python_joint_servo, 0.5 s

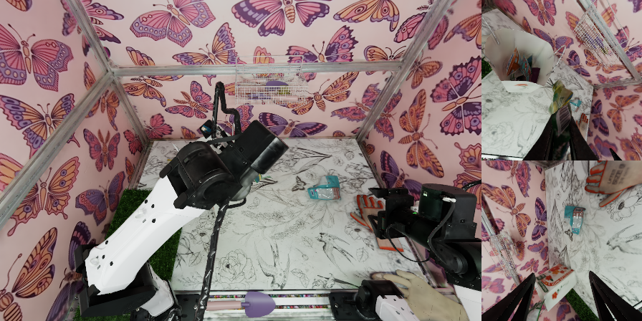R joints 0 41 61 -62 -4 86, 209 -292 284, 75 7 -65, -65 -7 -76, 78. L joints -59 95 127 -82 -38 -81, 271 62 413, 78 -11 -61, 32 -77 55, 19. Camera -52 69 798, 64 0 -77, -1 -100 -1
right.servo_j([-0.001, 0.710, 1.064, -1.076, -0.074, 1.495])
right.gripper.move(0.078)
left.servo_j([-1.025, 1.653, 2.211, -1.434, -0.657, -1.408])
left.gripper.move(0.019)

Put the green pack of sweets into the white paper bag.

right.servo_j([0.007, 0.706, 1.062, -1.140, -0.059, 1.523])
right.gripper.move(0.079)
left.servo_j([-0.825, 1.729, 2.467, -1.564, -0.641, -1.164])
left.gripper.move(0.013)
